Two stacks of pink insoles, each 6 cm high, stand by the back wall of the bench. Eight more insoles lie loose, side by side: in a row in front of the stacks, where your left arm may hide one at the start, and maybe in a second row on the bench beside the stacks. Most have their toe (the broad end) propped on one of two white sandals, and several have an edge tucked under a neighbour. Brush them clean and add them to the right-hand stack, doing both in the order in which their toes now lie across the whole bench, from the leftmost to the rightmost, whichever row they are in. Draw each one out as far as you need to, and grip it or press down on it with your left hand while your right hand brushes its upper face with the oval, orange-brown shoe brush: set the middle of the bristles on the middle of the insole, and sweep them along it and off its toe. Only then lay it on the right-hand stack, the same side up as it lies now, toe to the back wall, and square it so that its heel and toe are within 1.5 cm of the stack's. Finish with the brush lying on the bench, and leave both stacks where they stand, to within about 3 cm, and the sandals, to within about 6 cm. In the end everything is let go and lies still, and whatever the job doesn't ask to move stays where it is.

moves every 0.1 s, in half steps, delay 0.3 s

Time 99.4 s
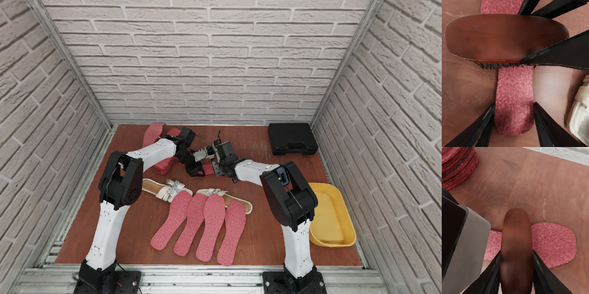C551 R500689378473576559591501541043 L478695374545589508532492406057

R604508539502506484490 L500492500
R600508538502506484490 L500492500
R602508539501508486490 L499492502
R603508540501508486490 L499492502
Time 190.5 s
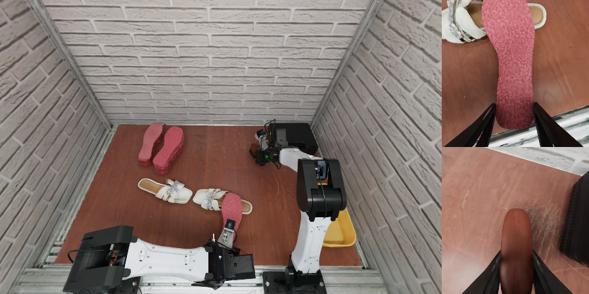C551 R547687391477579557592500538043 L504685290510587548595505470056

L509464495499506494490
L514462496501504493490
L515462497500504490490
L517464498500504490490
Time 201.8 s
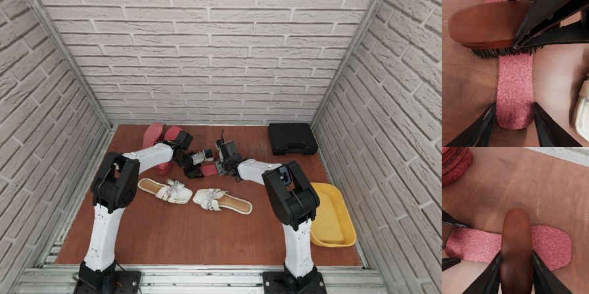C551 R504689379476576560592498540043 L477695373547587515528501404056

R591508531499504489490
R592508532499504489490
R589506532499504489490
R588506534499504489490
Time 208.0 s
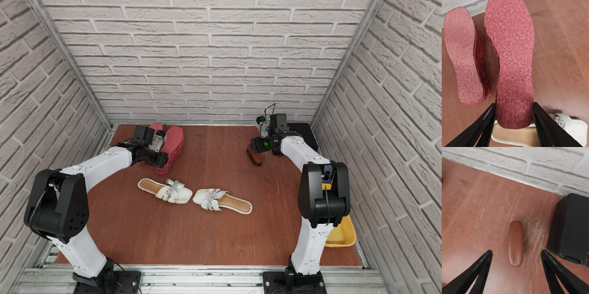C551 R544668393478578559593499536078 L433674375508586551595510469056

R500504500 L500494503
R500504500 L502496501
R500504500 L500496500
R501504498 L502496501
R500504500 L500496500
R500504500 L500496500
R500504500
R500504500
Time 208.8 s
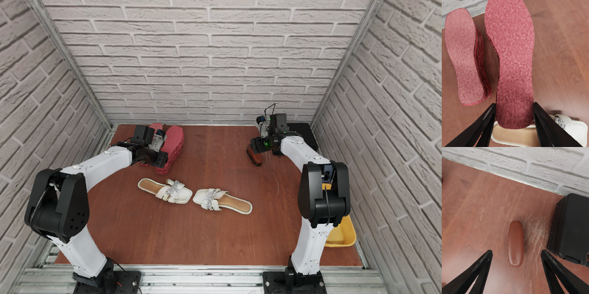C551 R544668393478578559593499536078 L433674376508586551595510470056

hold
R500504500
hold
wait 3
L498496496502500501490
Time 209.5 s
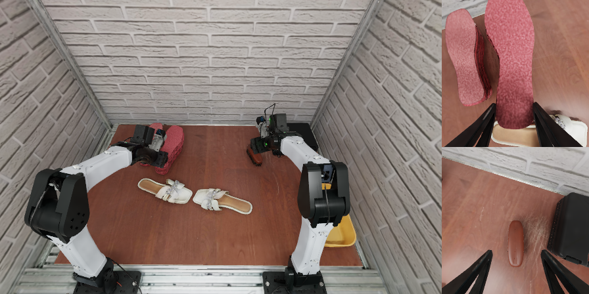C551 R544669393478578558593499536078 L433674376508586551595510470056

L495496493505502504490
L495496493505502504520
L497496495503502502520
L498494496504500501514
L498494496
L498496496
L498494499
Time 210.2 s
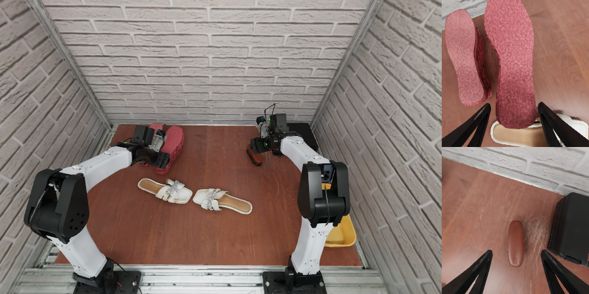C551 R544669393478578558593499536078 L433674375508585551594510469074

L497470498
L498448493
L497434478502490497500
L498426468505482494500
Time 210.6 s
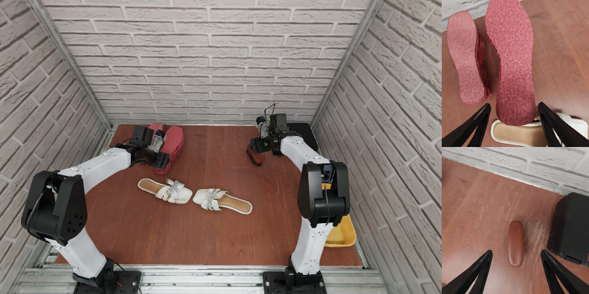C551 R544669393478578558593499536078 L433673375508585553594511469074

L498434450506470489500
L498450438506460487500
L501470427502456484500
L501476427502452484500
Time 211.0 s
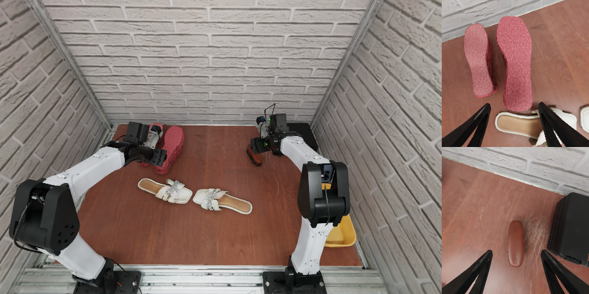C551 R544669393478578558593499536078 L432662372507582557596510474074

L494488452500462487500
L493500474498474493500
L490514490494484498500
L493522492492490501500
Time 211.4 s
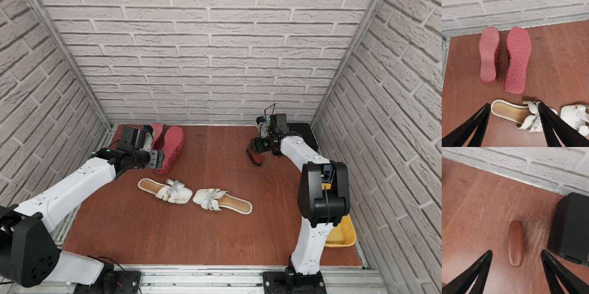C551 R544669393478578558593499536078 L433653362503577563600504491074

L496520492492494501500
L496520492492494501500
L498518493492496501500
L498516496493498502500
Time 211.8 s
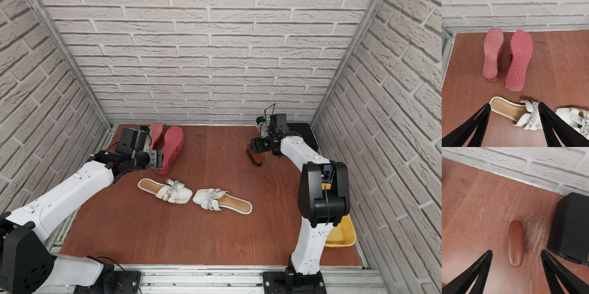C551 R544669393478578558593499536078 L433652361500577564600501498074

L500514500
L502510501
hold
hold
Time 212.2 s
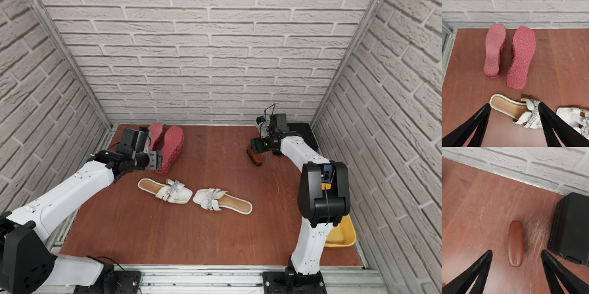C551 R544669393478578558593499536078 L432654360498579562600502500074

L500496503
L500496503
L500496503
L502496501
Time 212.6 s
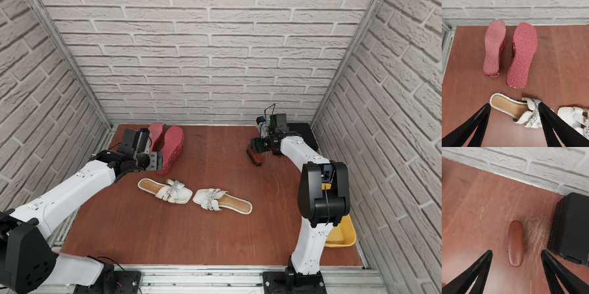C551 R544669393478578558593499536078 L432655360498579561600502500074

L502496501
L502496501
L500496503
L500496503
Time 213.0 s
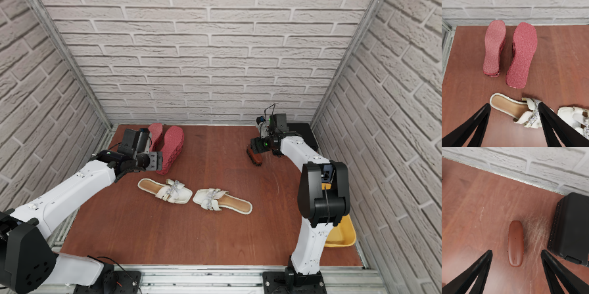C551 R544669393478578558593499536078 L432655360498579561600502500074

L502496501
L502496501
L502496501
L500496503
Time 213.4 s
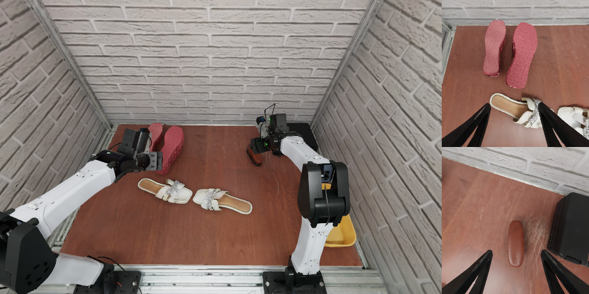C551 R544669393478578558593499536078 L432655360498579561600502500074

L500496503
hold
L502496501
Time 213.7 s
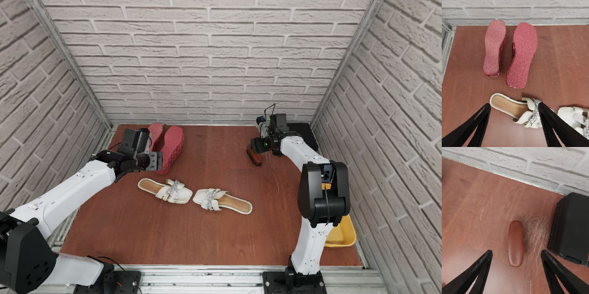C551 R544669393478578558593499536078 L432655360498579561600502500074

done
